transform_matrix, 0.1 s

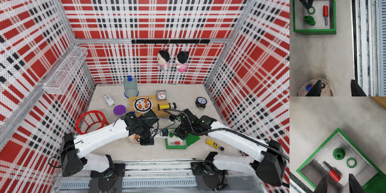R 187 -130 109, 25 28 -93, 70 -72 -3, 33. L 115 38 172, -1 -42 -91, -100 5 -2, 45. Camera -140 91 837, 66 -2 -75, -2 -100 1
right matrix: 0.672 0.696 0.253 0.187 0.638 -0.717 0.280 -0.130 0.376 -0.027 -0.926 0.109; gripper: 0.033
left matrix: -0.049 -0.999 -0.006 0.115 -0.908 0.047 -0.417 0.038 0.417 -0.015 -0.909 0.172; gripper: 0.045

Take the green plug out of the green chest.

right matrix: 0.671 0.674 0.310 0.194 0.610 -0.739 0.285 -0.126 0.421 -0.001 -0.907 0.104; gripper: 0.032
left matrix: -0.051 -0.999 -0.006 0.115 -0.908 0.049 -0.417 0.038 0.417 -0.016 -0.909 0.172; gripper: 0.044
